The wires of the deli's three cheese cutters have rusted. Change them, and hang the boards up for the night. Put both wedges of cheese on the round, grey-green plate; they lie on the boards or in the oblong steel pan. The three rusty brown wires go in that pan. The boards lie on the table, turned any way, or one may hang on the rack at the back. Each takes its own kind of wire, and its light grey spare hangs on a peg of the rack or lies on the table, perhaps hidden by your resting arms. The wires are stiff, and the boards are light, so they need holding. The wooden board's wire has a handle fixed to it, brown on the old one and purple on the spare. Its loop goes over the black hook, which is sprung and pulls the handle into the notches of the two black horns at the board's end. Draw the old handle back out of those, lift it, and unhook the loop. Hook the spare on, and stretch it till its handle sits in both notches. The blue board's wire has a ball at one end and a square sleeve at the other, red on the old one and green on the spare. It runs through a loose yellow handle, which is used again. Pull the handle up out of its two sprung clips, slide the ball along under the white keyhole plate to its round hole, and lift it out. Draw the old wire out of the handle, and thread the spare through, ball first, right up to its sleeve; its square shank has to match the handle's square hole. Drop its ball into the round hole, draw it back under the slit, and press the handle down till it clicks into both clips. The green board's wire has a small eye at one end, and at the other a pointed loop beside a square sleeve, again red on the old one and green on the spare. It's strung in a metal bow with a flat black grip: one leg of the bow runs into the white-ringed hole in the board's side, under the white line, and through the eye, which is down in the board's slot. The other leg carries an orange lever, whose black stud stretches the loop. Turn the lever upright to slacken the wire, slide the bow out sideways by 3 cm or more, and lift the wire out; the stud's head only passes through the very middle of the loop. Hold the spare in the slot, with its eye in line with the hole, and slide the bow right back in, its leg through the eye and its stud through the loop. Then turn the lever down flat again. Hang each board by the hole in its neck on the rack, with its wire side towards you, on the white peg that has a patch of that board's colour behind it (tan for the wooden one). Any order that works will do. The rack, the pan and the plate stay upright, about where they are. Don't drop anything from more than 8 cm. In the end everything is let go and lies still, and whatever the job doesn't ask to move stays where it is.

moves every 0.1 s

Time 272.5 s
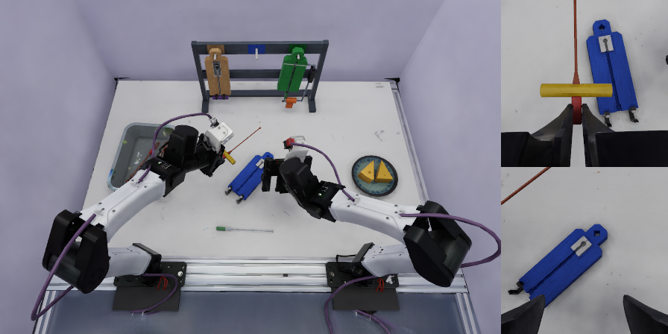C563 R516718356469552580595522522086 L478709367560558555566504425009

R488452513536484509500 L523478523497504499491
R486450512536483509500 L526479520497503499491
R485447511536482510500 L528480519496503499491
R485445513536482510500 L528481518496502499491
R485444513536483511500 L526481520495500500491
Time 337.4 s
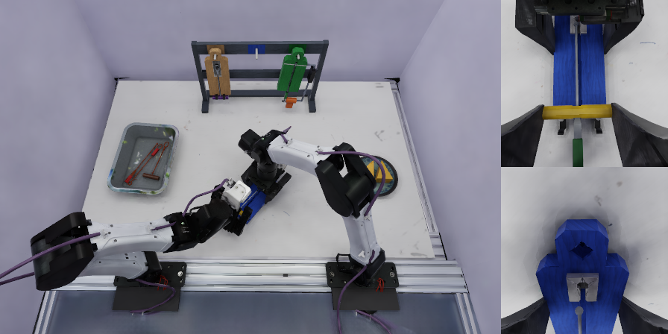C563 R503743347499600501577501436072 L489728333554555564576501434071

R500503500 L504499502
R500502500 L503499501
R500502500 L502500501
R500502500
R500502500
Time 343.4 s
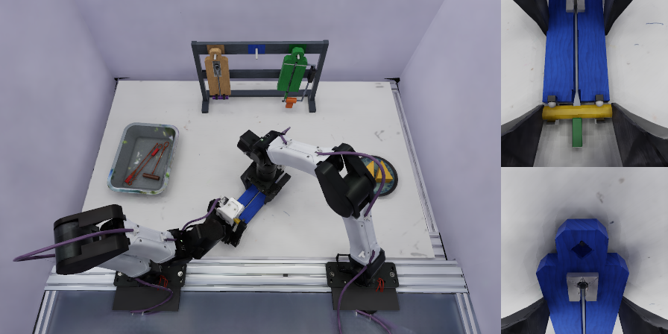C563 R503743347499600502577502436072 L486738329557546568576501435071

R501501501 L500506500
R501502500 L500506500
L500506500
R502502501 L500506500
R501501500 L500506500
L500506500
L500506500
L500506500
L500506500499501502515
L500506500499501502515
L500506500499501502514
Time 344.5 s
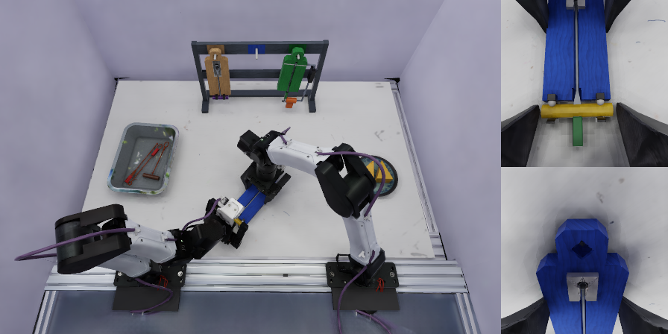C563 R503743347499600502577502436072 L486738329557546568576502435083

L501503500
L502500501
L502500501
L502500501
L497486495
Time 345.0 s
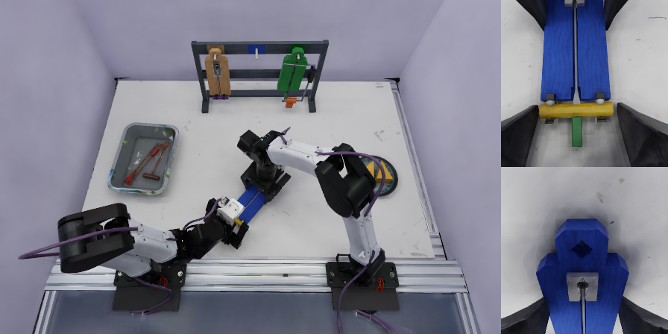C563 R503743347499600502577502436072 L486739328557547567576502435085

L492473490
L490465487
L483461492498499501500
L472470498494496507500
L462479501491495512500
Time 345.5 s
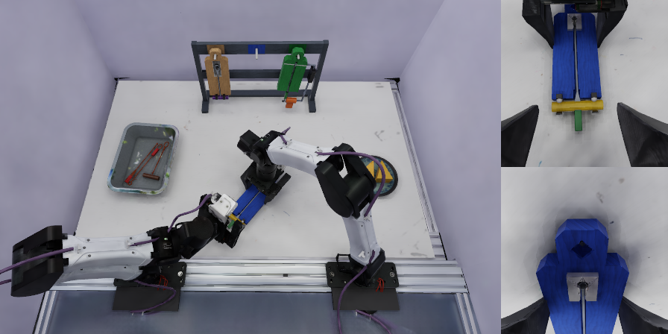C563 R503743347499600502577502436072 L482724327560544567575499434085

R501481500 L449479507486493515500
R501461500 L440478511482494518500
R501444509505497498490 L433476513478494520500
R499427519512495497490 L433474509477497520500
R499425527518492496490 L456488496481503516500
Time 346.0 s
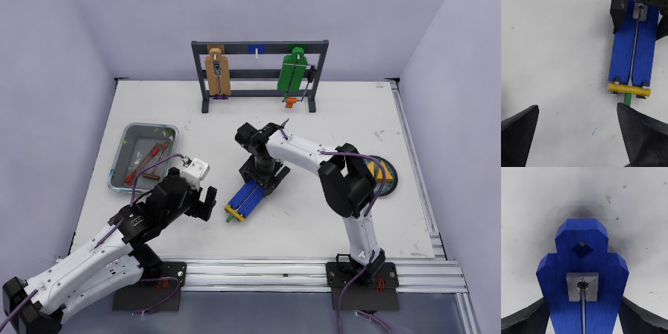C563 R502737350502600505577502436072 L462710338541560569586500449085

R503429529521490494490 L479500486486508511500
R506445517516490494490 L497510480490511507500
R506447517517489493490 L500506484495508503500
R506446521520488493490 L501499492499505501500
R504441529524486492490 L502496496501504500500
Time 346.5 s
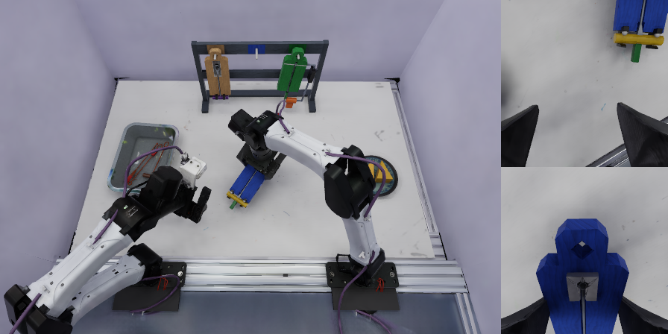C563 R503724362510596527583507444072 L456712335537573558584501445085

R501438535527485492490 L502496498
R501438537529485492490 L502495500
R501438538530486492490 L501496501
R500439540531486492490 L501497501
R499435542532486493490 L501497502
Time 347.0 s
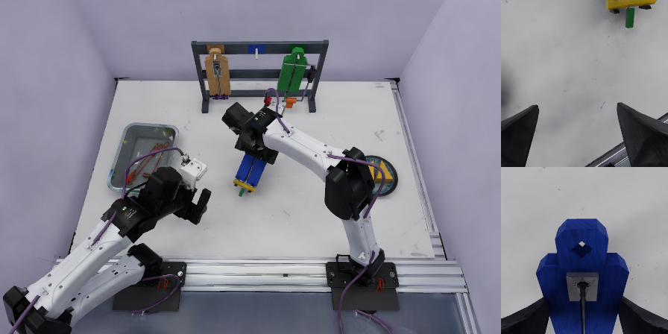C563 R505717373516586549590507458072 L456711334538573557582502443085

R498432543533486494490 L501497502
R498432543534486494490 L500498502
R499435542534486493490 L500498502
R499437543534487493490
R498438545534487493490
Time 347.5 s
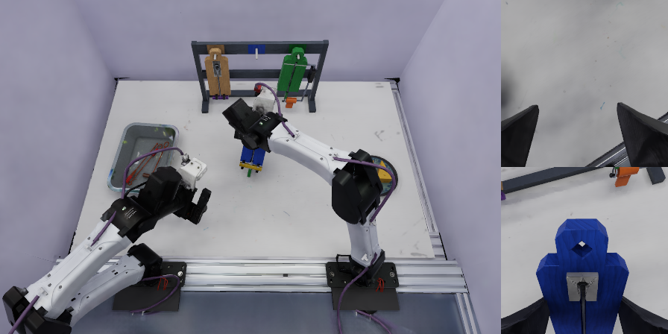C563 R505708386514566574597506476072 L457711334538572557582502443085

R498435546535488494490
R497433547536488495490
R500435538530493499490
R500432539531493500490
R500433541530494501490
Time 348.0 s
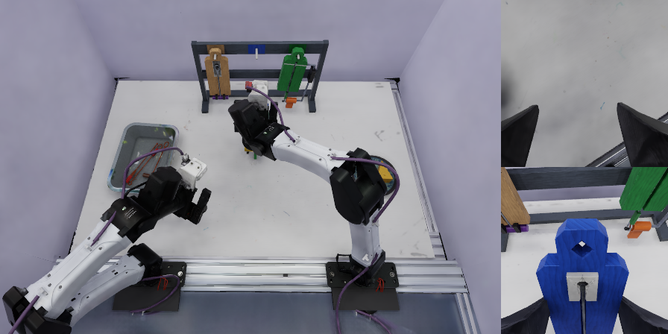C563 R503705400507543590600498494072 L457711334538572557582502443085

R500437542528494501490
R500440541526494501490
R498448533521495502490
R494461527515495502490
R492470522510495502490
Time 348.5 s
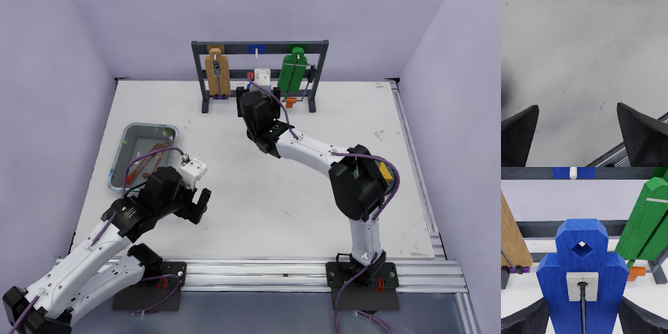C563 R506697411505525597600496496072 L457711334538572557582502443085

R491472521508496503490
R492467521508496504490
R492459521509497505490
R493456520510497506490
R493456519510497506490
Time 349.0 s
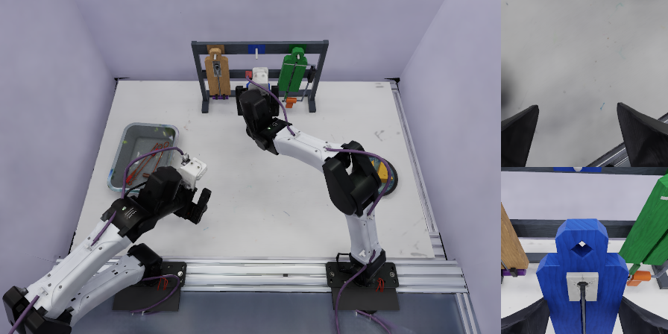C563 R506700415505526596600494497072 L457711334538572558582502443085

R493460519509497505490
R493461516508496505490
R492460514509496505490
R493459510508496505490
R493459509509497505490
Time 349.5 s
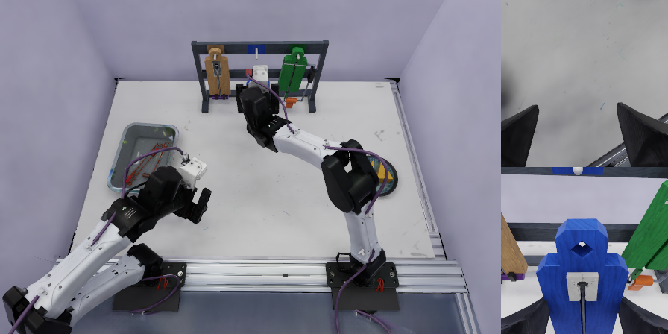C563 R506700417504526596600494497072 L457711334538572558582502443085

R493459509509497505490
R493459509509497505490
R494462509508498505490
R496469506507498505490
R499480503504499503490
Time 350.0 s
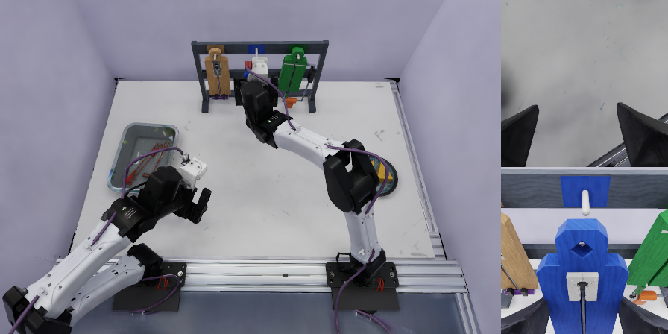C563 R504692420501520598600498499072 L457711334538572558582502443085

R500490500
R501494499
R501494498
R501494498
R501494498
R501494498
R501494498
R501495499
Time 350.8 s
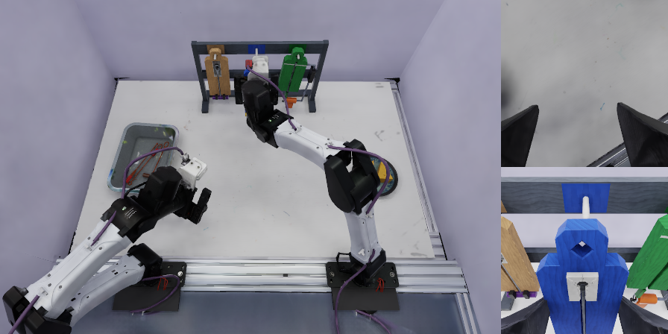C563 R504691420501519598600498500072 L457711334538572558582502443085

R501497499
hold
R500503500
R500503500
R500503500
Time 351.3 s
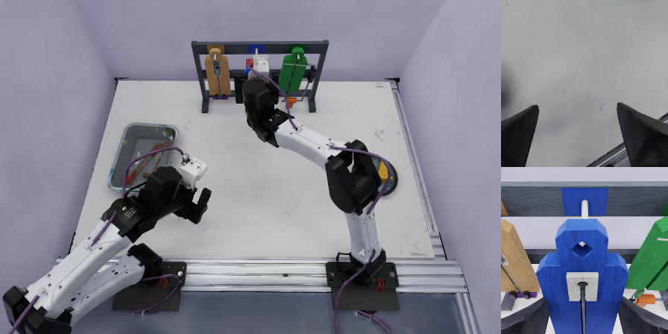C563 R504690419501519598600498500072 L457711334538572558582502443085

R500502500
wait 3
R500503506501501500490
R500504511501502501490
R501504512
R501509515
R501519515
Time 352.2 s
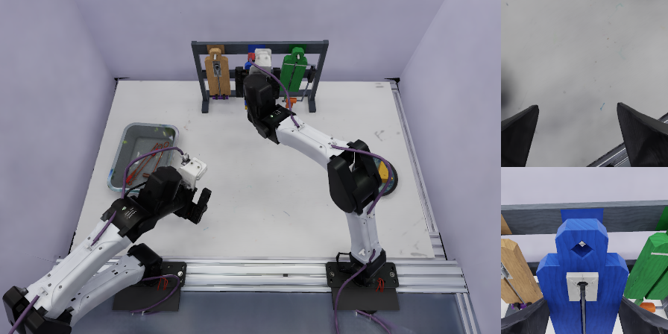C563 R504684422501515599600501498072 L457711334538572558582502443085

R500525515498502498490
R498527513497502498490
R497526512497501498490
R497523513498501498490
R498522513498502498490
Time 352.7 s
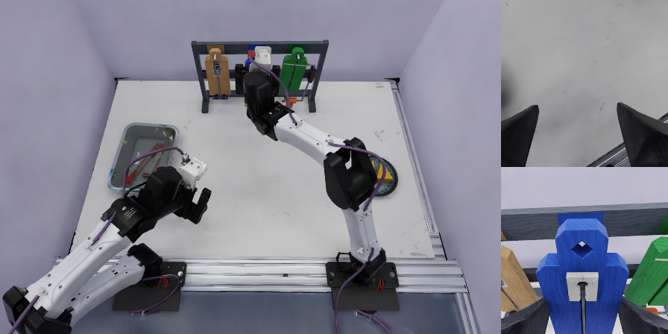C563 R504685425503515599600502497072 L457711334538572558582502443085

R499523511498501498490
R499525508497501498490
R499525505497501497490
R499525505497501497490
R499524505497501497490
R498524505497501497490
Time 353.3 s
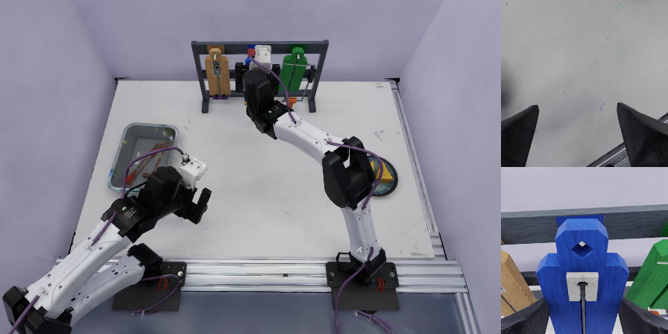C563 R504686426503515599600502497072 L457711334538572558582502443085

R499522504497501498490
R500514503
R501502501
R502496500
R501496500
R501497500
R501497500
R501497500
R501497500
R500497500
R500497500
R500497500
R500498503
R500498506
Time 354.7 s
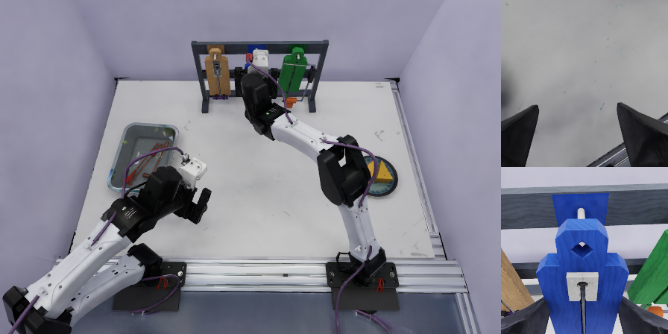C563 R504692427504518598600499496072 L457711334538572558582502443085

R500499508501501501490
R500502510
R500503512
R499502513502500501490
R500502509
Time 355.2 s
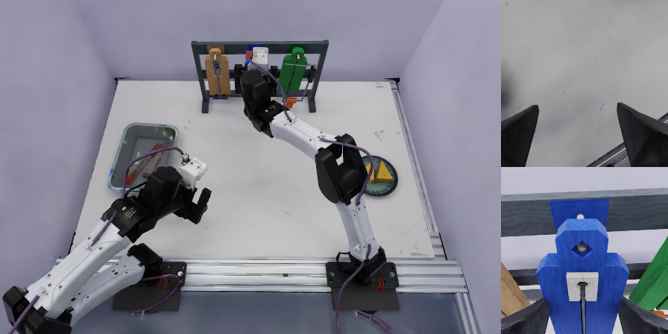C563 R504692430506517598600500494072 L457711334538572558582502443085

R500501506
R500501504
R499501504
R499501504
R499501504
R500501503
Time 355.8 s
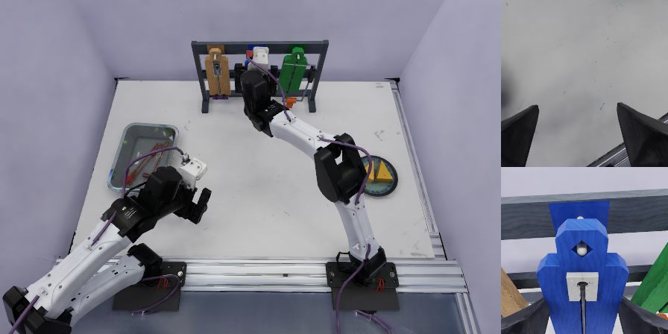C563 R504692431506516599600501494072 L457711334538572558582502443085

hold
hold
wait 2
R499501503
R499501506501501500490
R499501508
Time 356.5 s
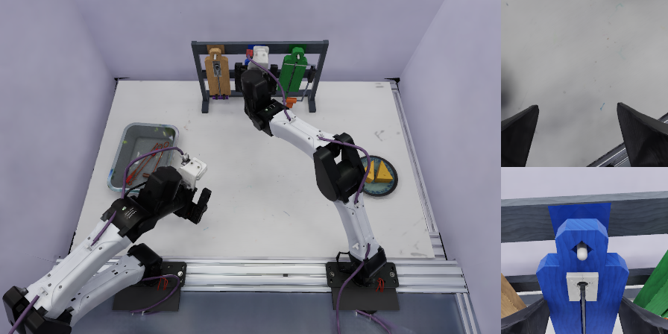C563 R504692433505515599600501494072 L457711334538572558582502443085

R499502508501501501490
R499502507
R499502507
R499502505
R500502502
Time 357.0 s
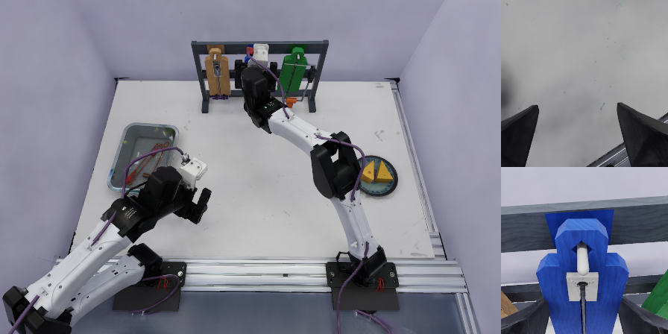C563 R504693436506514599600502494072 L457711334538572558582502443085

R500501500
hold
hold
hold
hold
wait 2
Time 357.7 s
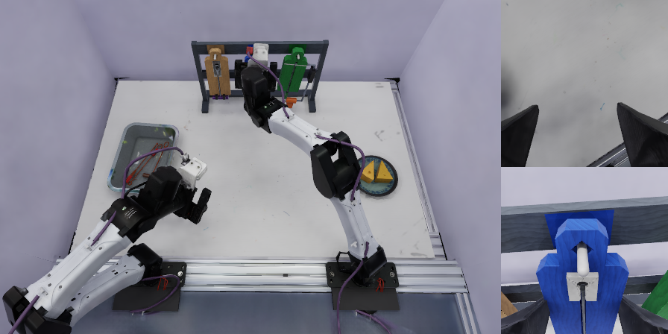C563 R504693436506514599600502494072 L457711334538572558582502443085

hold
hold
R499501499500501500514
R499501499500501500513
R500501499500501500512
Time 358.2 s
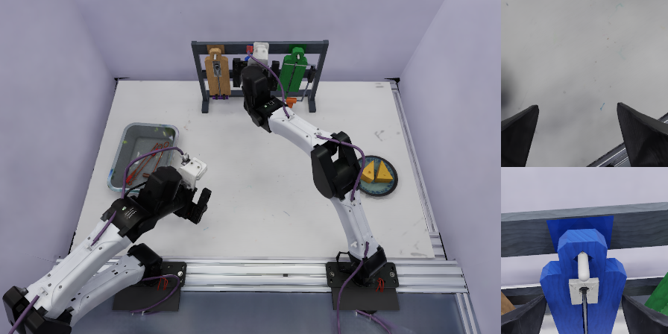C563 R504691436506513599600503494083 L457711334538572558582502443085

R500505498
R501512497497501498500
R500512497497500498500
R500512497497500498500
R499511483497500498500
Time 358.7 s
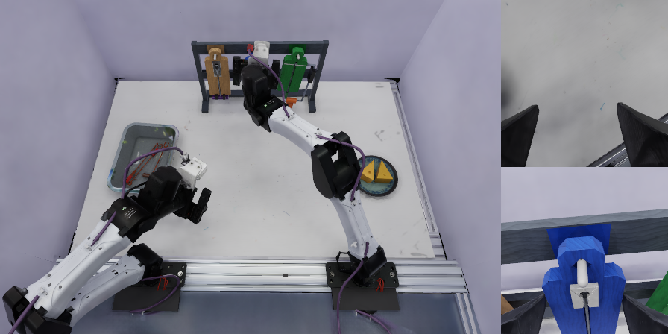C563 R504690437507512599600503493084 L457711334538572558582502443085

R498510468497500498500
R498506462
R495484456502499502500
R492465454507499505500
R495463457508499506500
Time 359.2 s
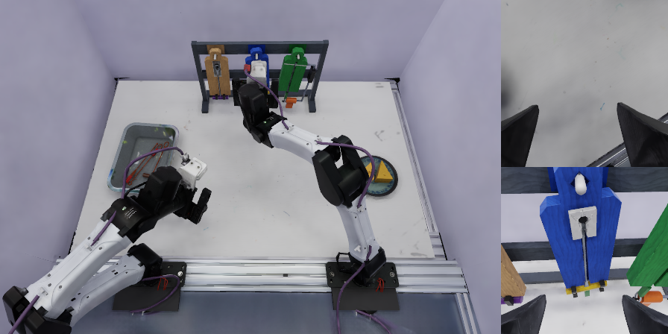C563 R504699423507519598600496493084 L457711334538572558582502443085

R498469456509499505500
R500479456509499503500
R501488456508498502500
R500487467507499501500
R499483473508498501500
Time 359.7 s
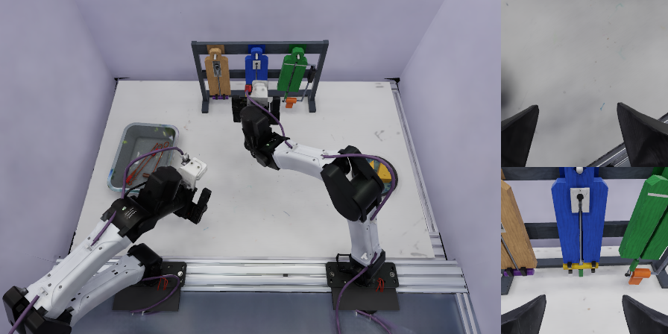C563 R504698408505514599600498495084 L457711334538572558582502443085

R500481477508499501500
R502483476507498501500
R501484477506498501500
R500484480506498501500
R500485483505499500500
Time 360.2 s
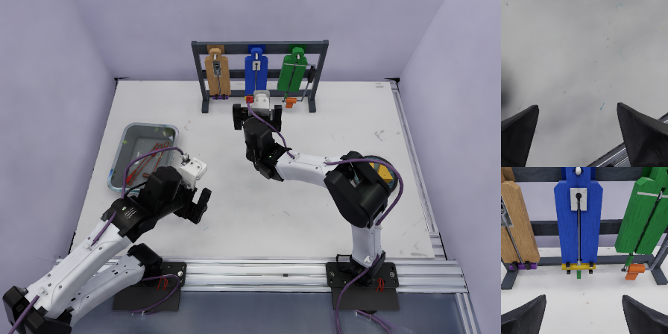C563 R504697401504509600600498496084 L457711334538572558582502443085

R499487485505499500500
R499489485504498500500
R500489485504498500500
R500489485503498500500
R499487488503498500500
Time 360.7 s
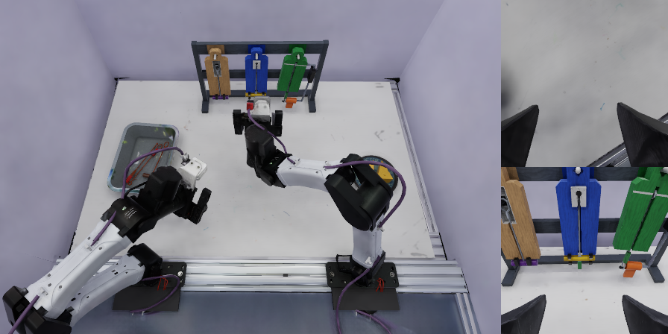C563 R505697398504506600600497496084 L457711334538572558582502443085

R498487491503498500500
R499489493
R499491494
R499492493
R499491494
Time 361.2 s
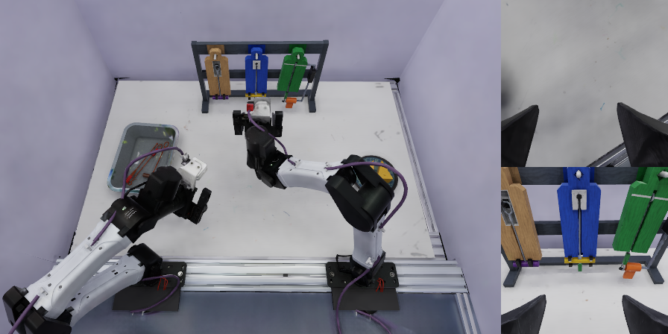C563 R505696397503505600600497497084 L457711334538572558582502443085

R499492495
R499493497
R499498498
R499502499
R499503500
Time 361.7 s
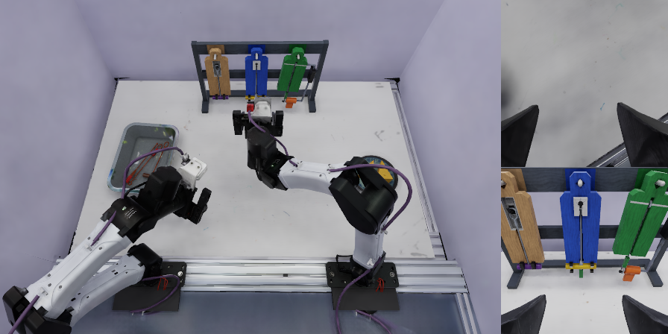C563 R504693396503503600600498498084 L457711334538572558582502443085

R499503500
R499502500
R499502500
R499502500
R499502500
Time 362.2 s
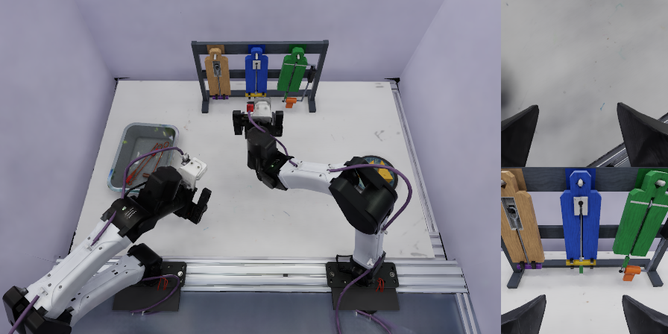C563 R504693396503503600600497498084 L457711334538572558582502443085

hold
hold
hold
hold
hold
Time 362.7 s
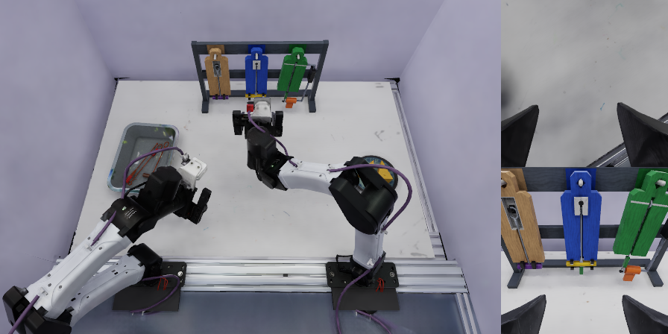C563 R504693396502503600600497498084 L457711334538572558582502443085

hold
hold
hold
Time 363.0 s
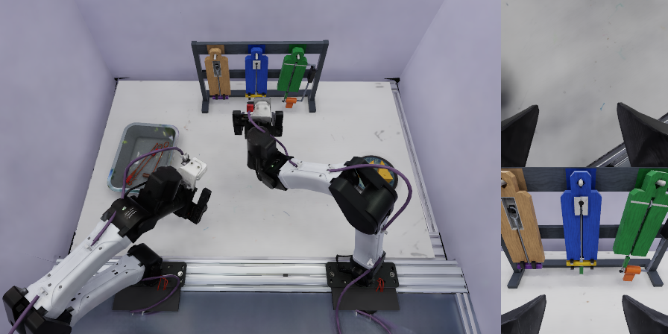C563 R504693396502503600600497498084 L457711334538572558582502443085

hold
hold
hold
hold
hold
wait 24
done
